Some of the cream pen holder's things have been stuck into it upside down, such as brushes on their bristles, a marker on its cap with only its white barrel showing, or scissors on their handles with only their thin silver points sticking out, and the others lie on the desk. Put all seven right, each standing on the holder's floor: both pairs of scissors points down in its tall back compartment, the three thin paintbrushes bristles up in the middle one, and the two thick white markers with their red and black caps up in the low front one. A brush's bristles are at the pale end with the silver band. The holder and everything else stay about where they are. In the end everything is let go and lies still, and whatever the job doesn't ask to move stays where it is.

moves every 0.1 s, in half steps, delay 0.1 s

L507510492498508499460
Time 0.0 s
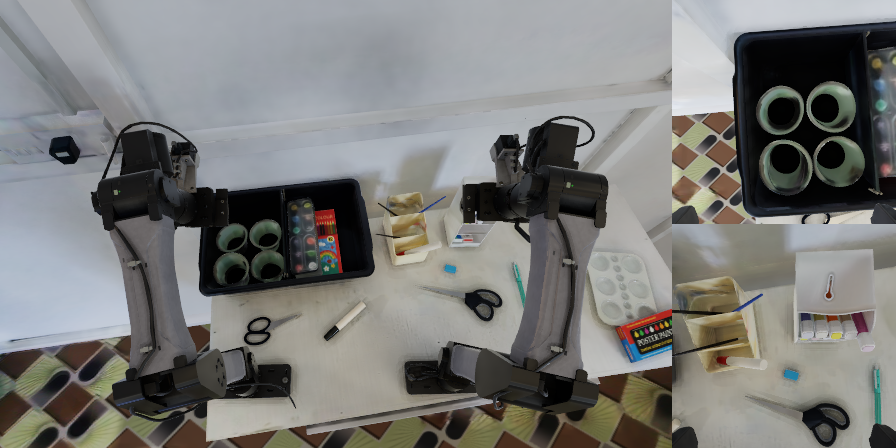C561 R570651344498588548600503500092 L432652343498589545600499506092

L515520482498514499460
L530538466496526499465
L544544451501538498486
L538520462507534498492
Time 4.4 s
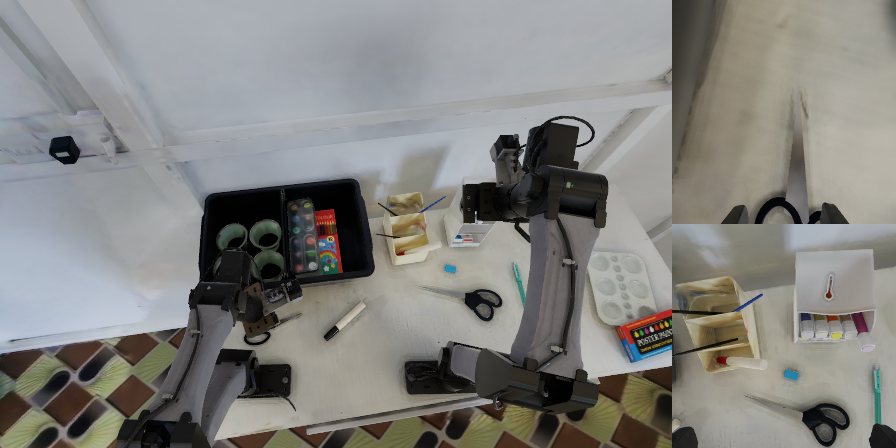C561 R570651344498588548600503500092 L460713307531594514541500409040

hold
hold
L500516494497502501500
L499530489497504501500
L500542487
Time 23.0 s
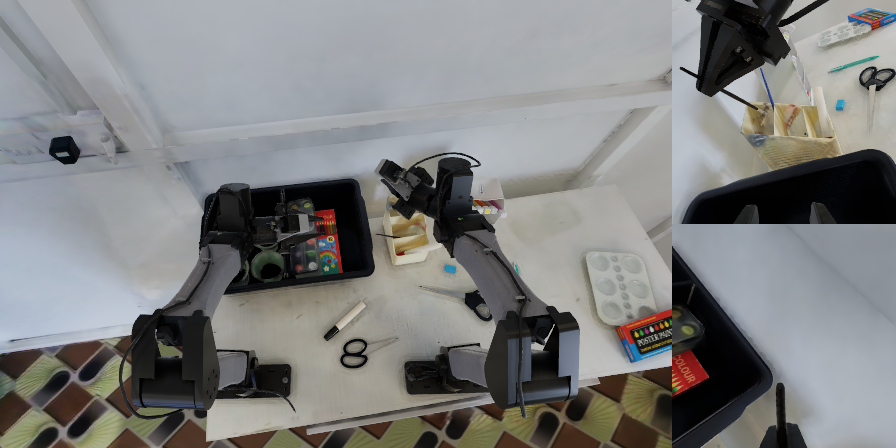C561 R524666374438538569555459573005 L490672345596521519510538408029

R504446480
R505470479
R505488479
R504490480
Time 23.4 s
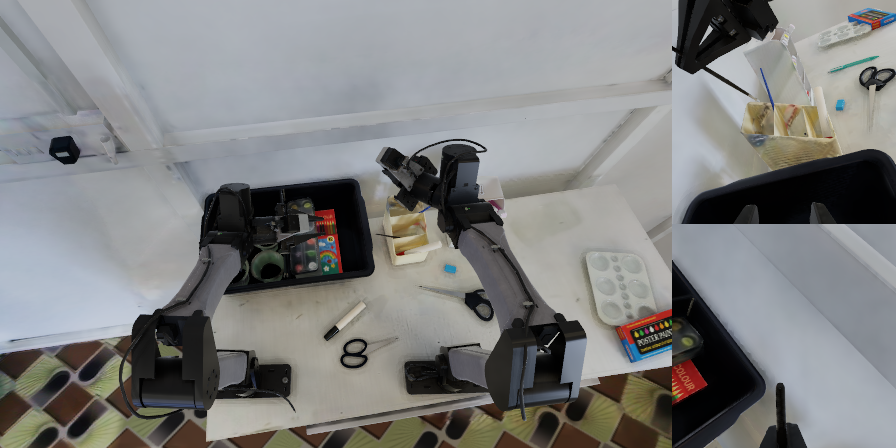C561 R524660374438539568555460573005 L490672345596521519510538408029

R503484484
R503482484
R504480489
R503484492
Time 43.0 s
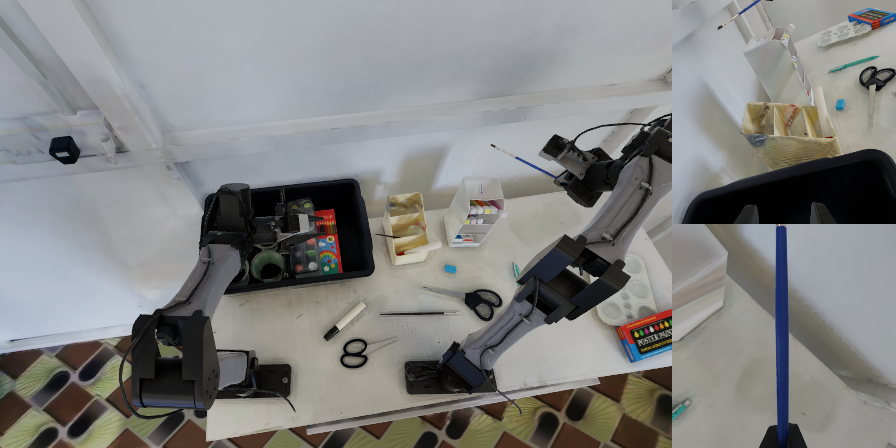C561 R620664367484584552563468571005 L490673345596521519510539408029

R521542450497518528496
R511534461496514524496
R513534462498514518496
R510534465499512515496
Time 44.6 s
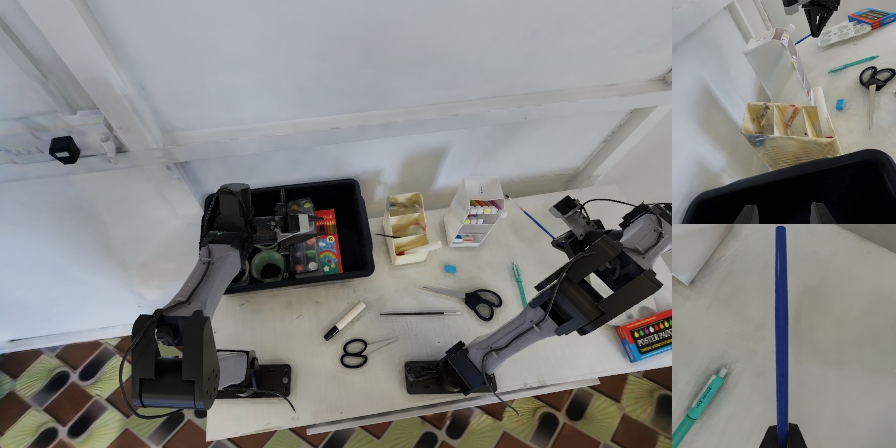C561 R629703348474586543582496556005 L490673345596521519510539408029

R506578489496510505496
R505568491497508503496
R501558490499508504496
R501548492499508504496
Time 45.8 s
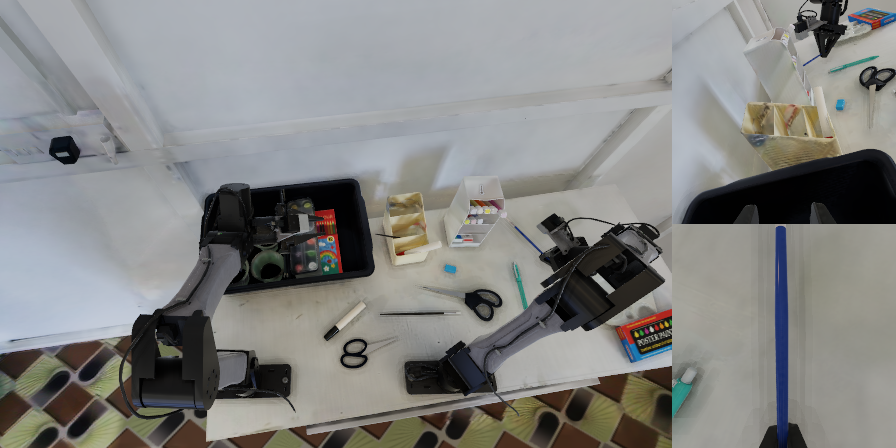C561 R631719347475587542584498554005 L490673345596521519510539408029

R491522489497504508496
R491520489497504508496
R491518490498504506496
R491518490498504506496
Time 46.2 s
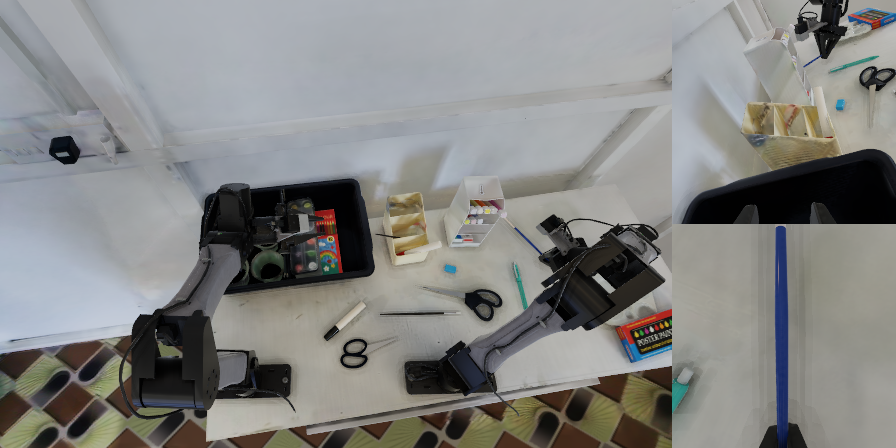C561 R631720347475587542584498554005 L490673345596521519510539408029

R492516491498504506496
R496510494
R498504499499502502516
R497502501499500502516
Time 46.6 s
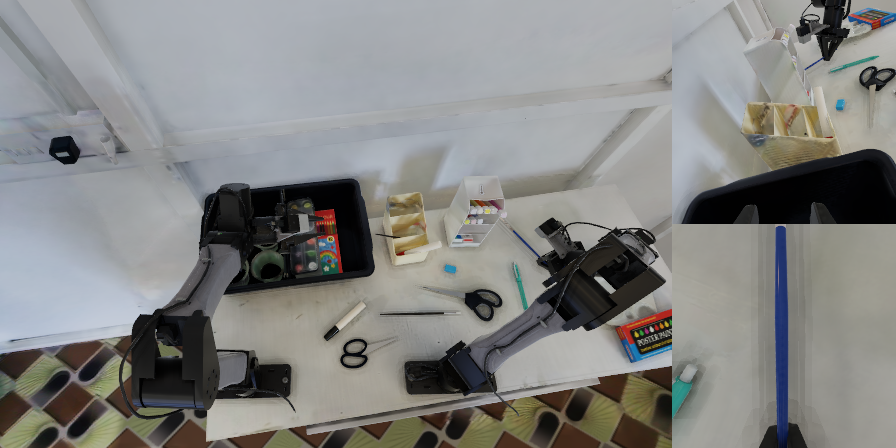C561 R630722345474587542585500552006 L490673345596521519510539408029

R497500501500500500513
hold
hold
hold
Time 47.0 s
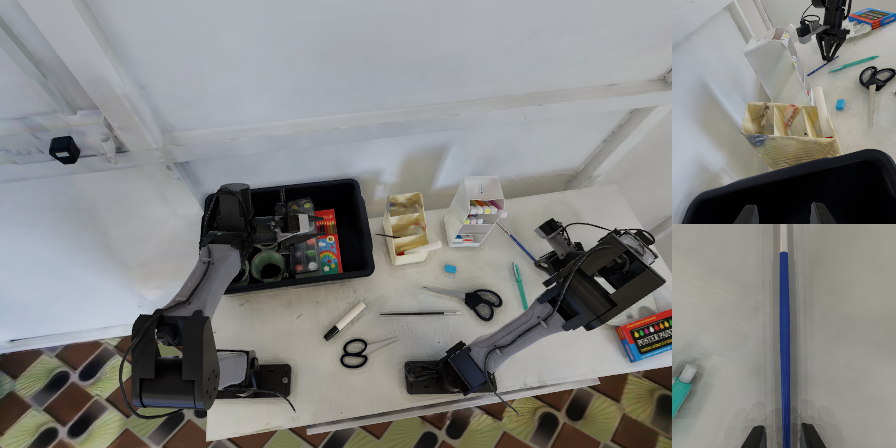C561 R630723345474587542586501552020 L490673345596521519510539408029

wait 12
R502484501
R502470501
R487440494497496497500
R472408484495492496500
R453406471491484490500
R434420463487478487500
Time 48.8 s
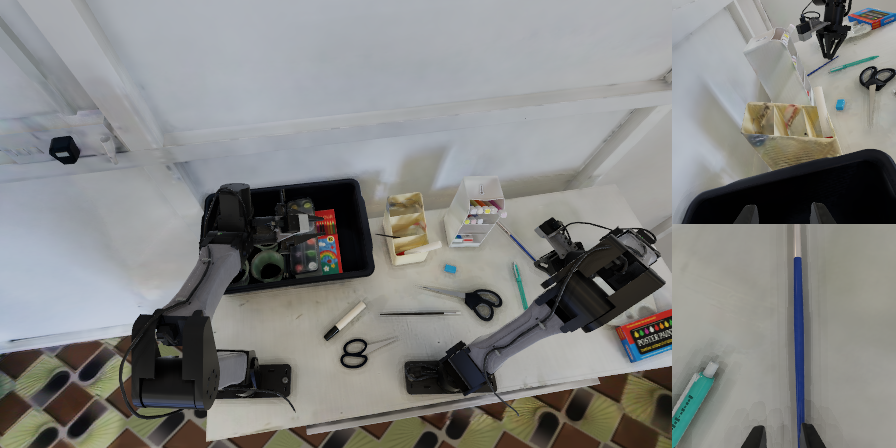C561 R628718344474588540585502552020 L490673345596521519510539408029

R419448454482472485500
R431480456481478494500
R431490456481478494500
R430490457482476492500
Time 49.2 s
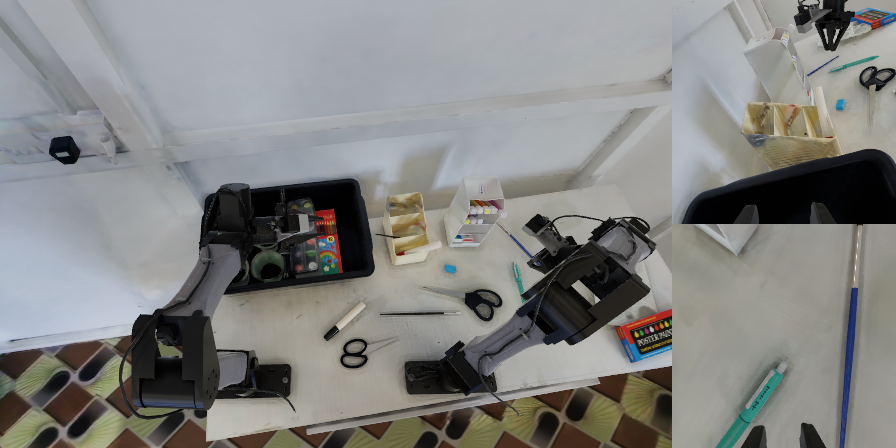C561 R618710340476591533580500560020 L490673345596521519510539408029

R414486454482470490500
R437482466487476489500
R439482469489476490500
R431486466486476491500
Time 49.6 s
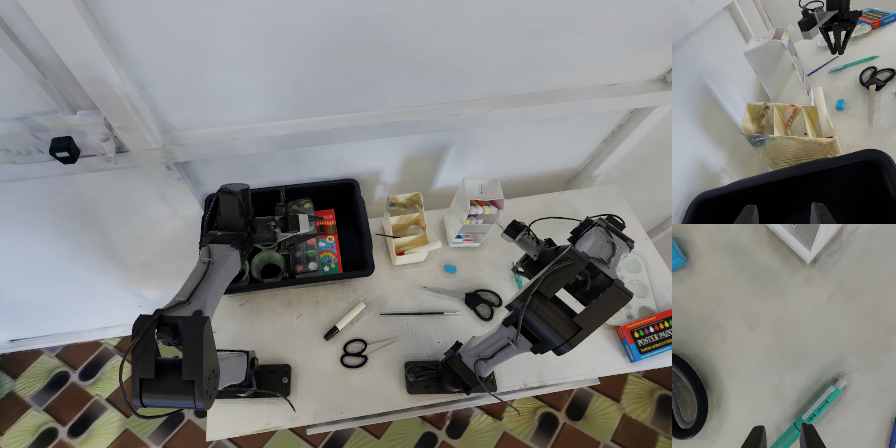C561 R607709335476594525573501569020 L490673345596521519510539408029

R413486462484470490500
R434484469488476492500
R437484468488478492500
R433486467486478491500
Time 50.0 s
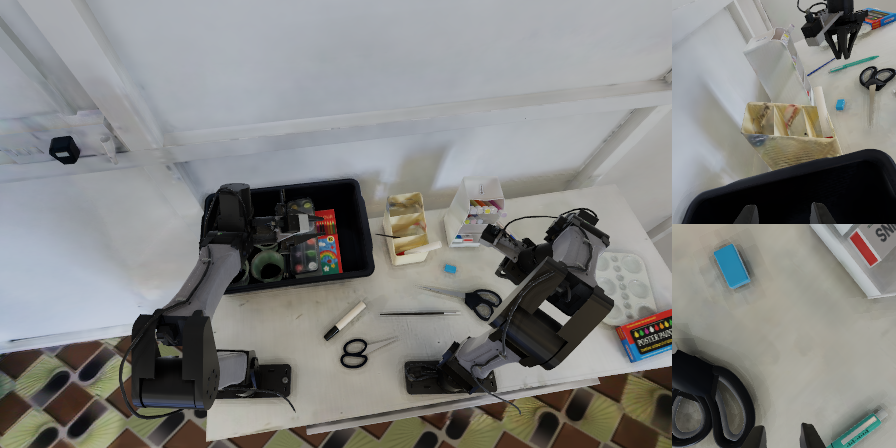C561 R595708333477596518564501577020 L490673345596521519510539408029

R416488461484474490500
R437486468485480493500
R439488467485484493500
R436490466485484493500
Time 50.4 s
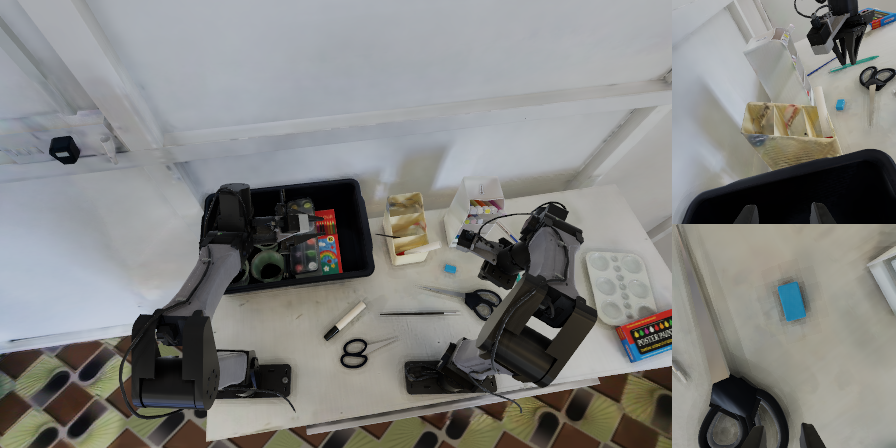C561 R584707331479597512553501585020 L490673345596521519510539408029

R419490460484478490500
R438488464488484492500
R443490464488486492540
R439494461487486489540
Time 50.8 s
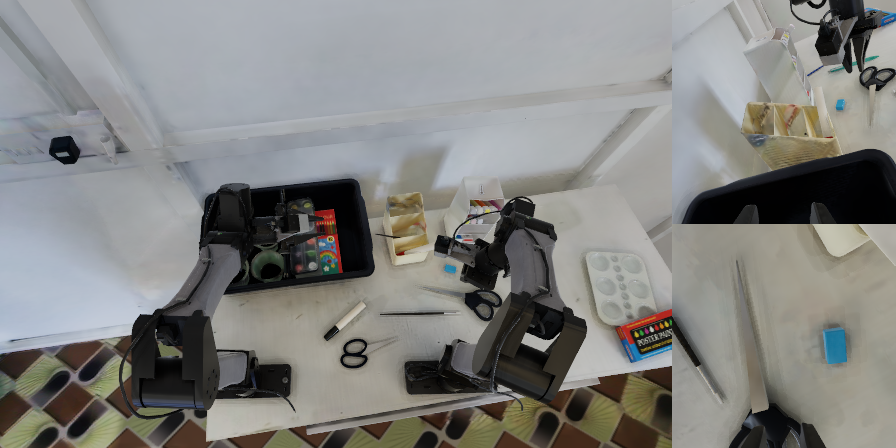C561 R572706329481598507542502591029 L490673345596521519510539408029

R424494456485480487540
R445492463489486490529
R452492461489490488519
R449494457489488488505
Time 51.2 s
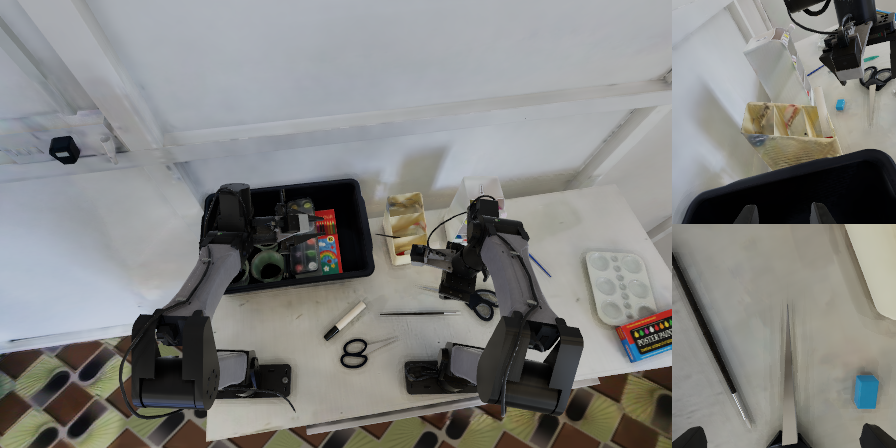C561 R561705325484599502530503595085 L490673345596521519510539408029

R436496453488482485500
R433494448491480484500
R438496447491484482500
R450496449493488483500
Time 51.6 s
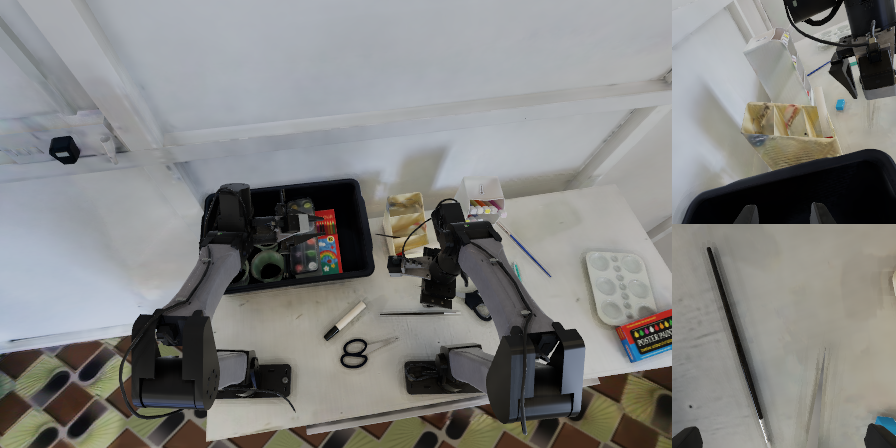C561 R548705320488599497516505599087 L490673345596521519510539408029

R451496450496488482500
R451498450498486480500
R456498454499488483500
R459500452500490481500
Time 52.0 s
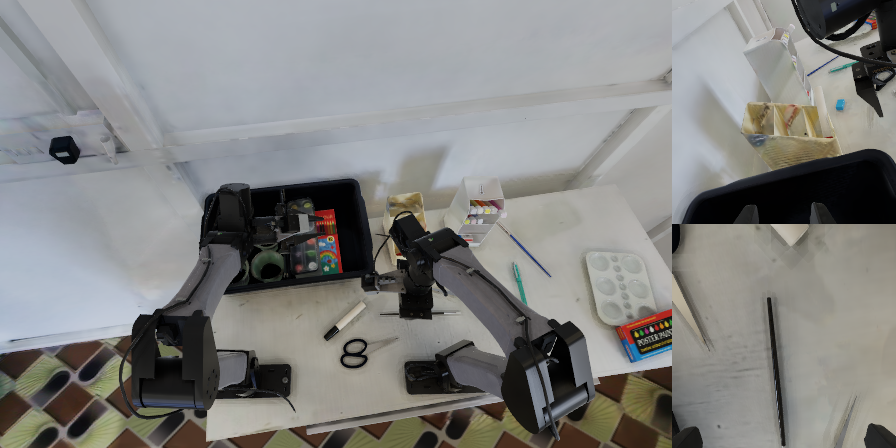C561 R536705313494600495503505600087 L490673345596521519510539408029

R456502454503490480500
R460502457503488480500
R456506460503490480500
R451506464506490481500
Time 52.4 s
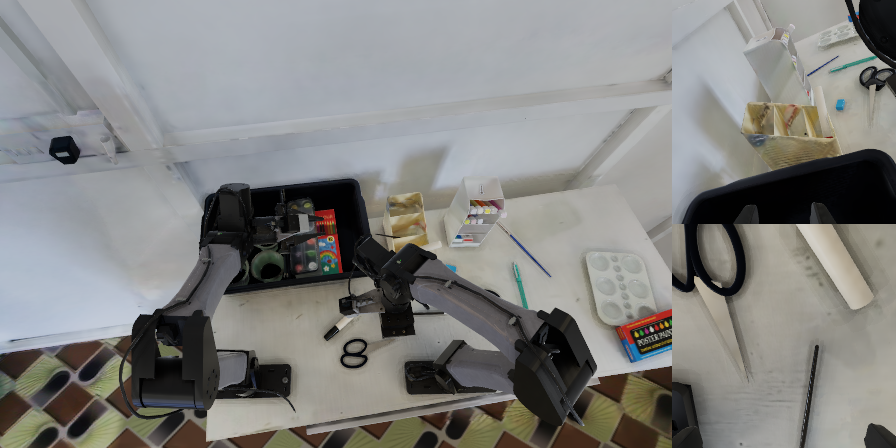C561 R526707305500600494491506599087 L490673345596521519510539408029

R442504466510488482500
R434504469513488485500
R437506479516492489500
R444508485517496493500
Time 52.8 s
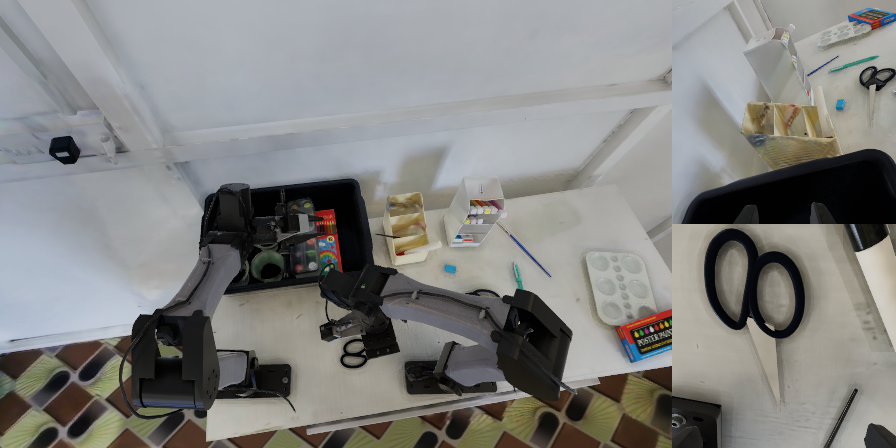C561 R518710295511599494480508598087 L490673345596521519510539408029

R450506492516498495500
R456502498515498499500
R460500501513498498500
R465500503513498500500
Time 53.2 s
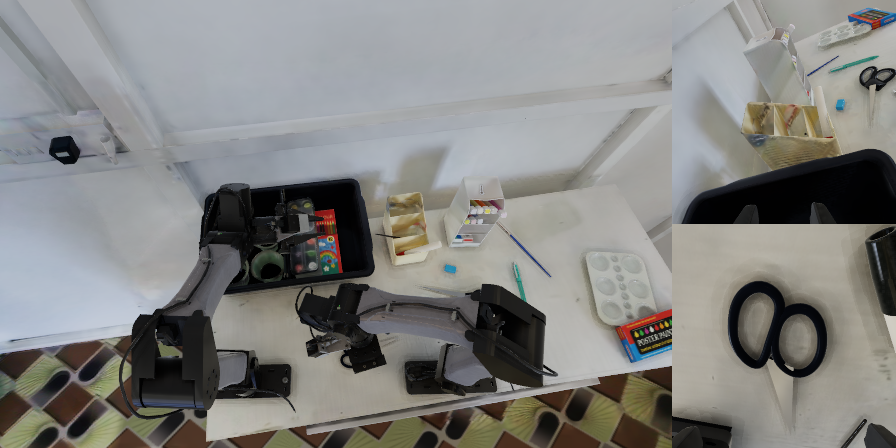C561 R513712291516599497476506597087 L490673345596521519510539408029

R469500504511498499500
R471498505511498499500
R471498505511498499500
R471498505510496501500
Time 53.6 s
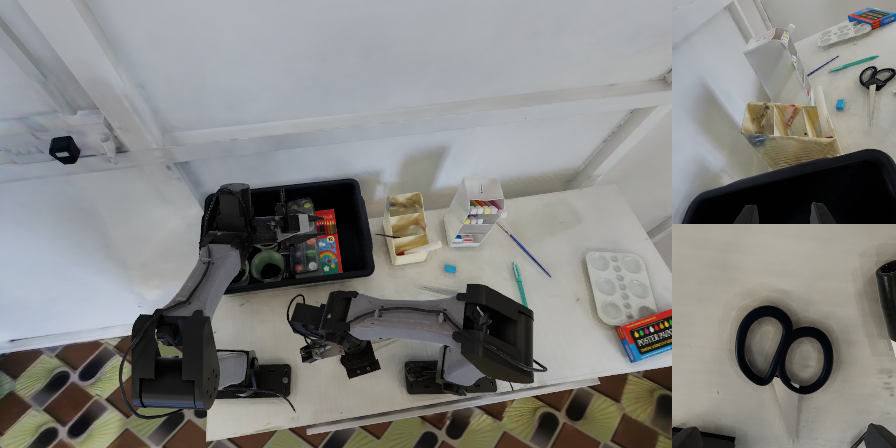C561 R510713289517599499475505597087 L490673345596521519510539408029

R473498506510496501500
R478496509510498501500
R479494512510498501500
R483492513510500501500
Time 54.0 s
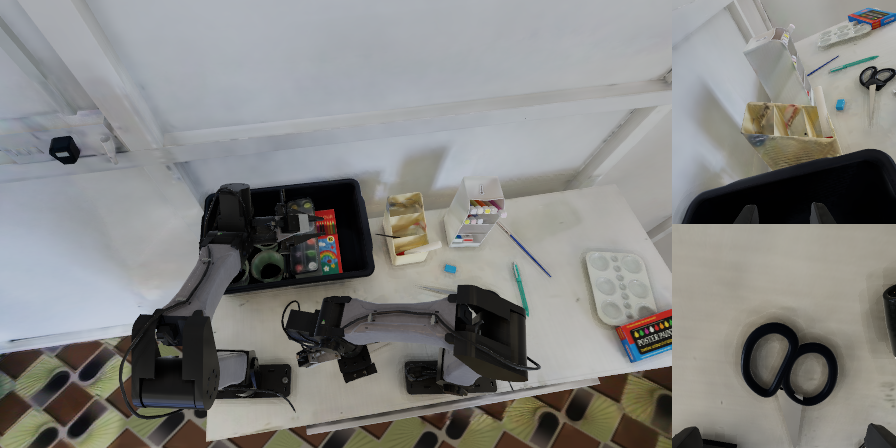C561 R508714288518598500474505596087 L490673345596521519510539408029

R483492513508498501500
R483492513508498501500
R485492514508498501500
R490494511506498500500
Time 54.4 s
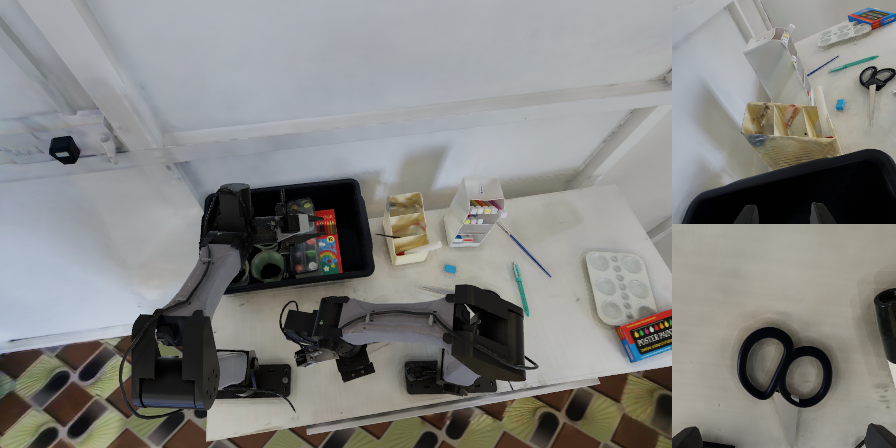C561 R507714288517598501474503597087 L490673345596521519510539408029

R498496506
hold
hold
hold
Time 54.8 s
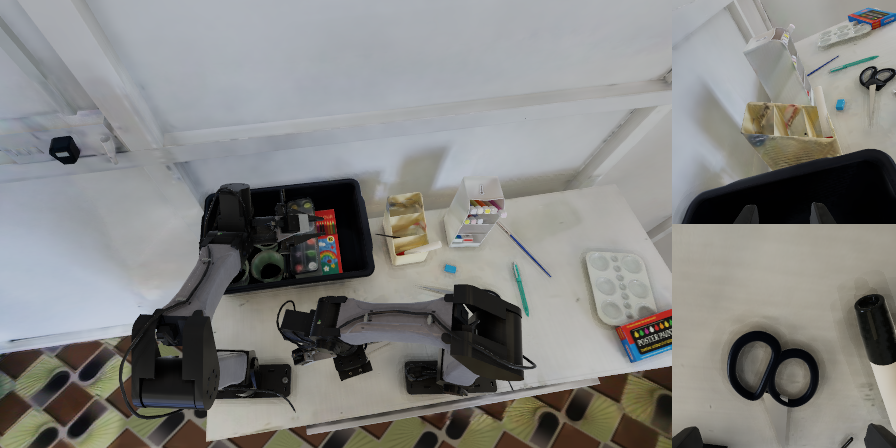C561 R506714289517599504473501596087 L490673345596521519510539408029

hold
R500514494500498500500
R498528487500496500500
R496538486500494500500
R498544487
R503542491
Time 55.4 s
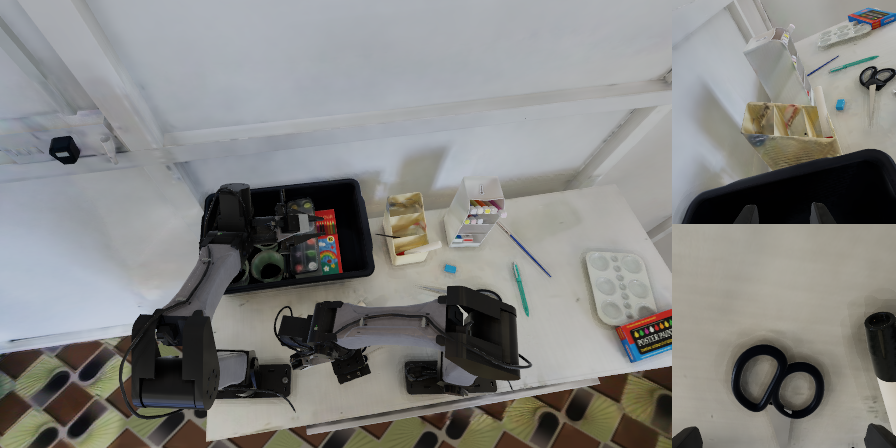C561 R505716288517598505471500596087 L490673345596521519510539408029

R502538494
R503534497
R504532499
R507532498
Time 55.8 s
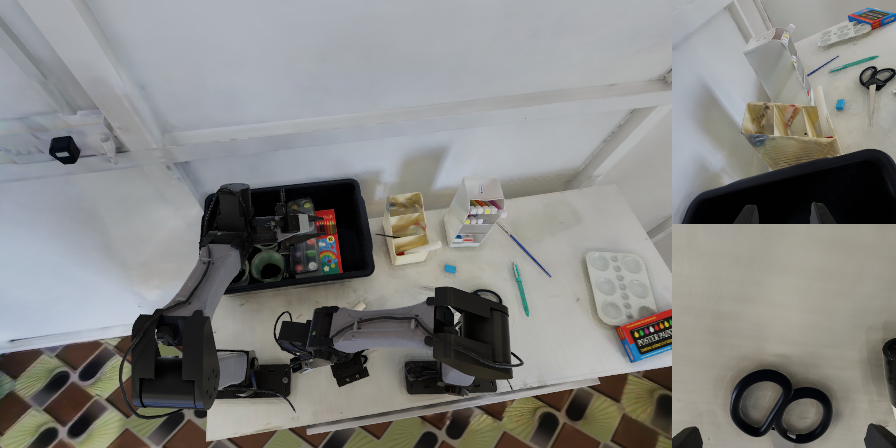C561 R504720287517598505470500596087 L490673345596521519510539408029

R507532498
R507530498
R509522499
R509518499
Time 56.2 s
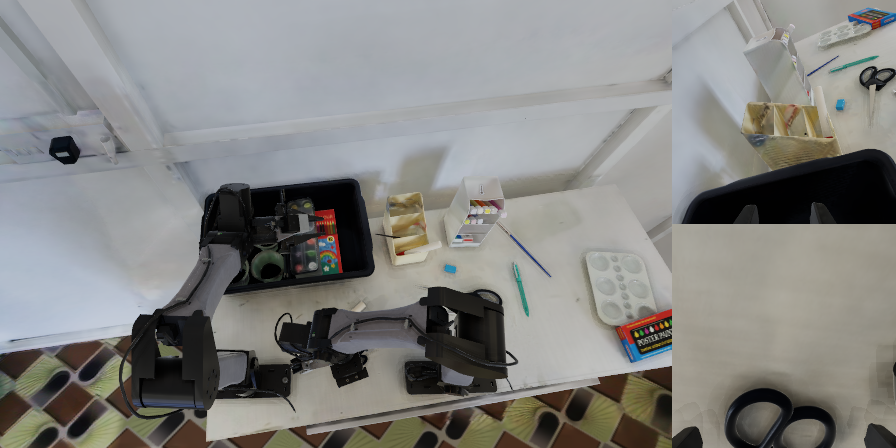C561 R504723287517598505470500596087 L490673345596521519510539408029

R509514497
R511514498
R511514498
R513512498
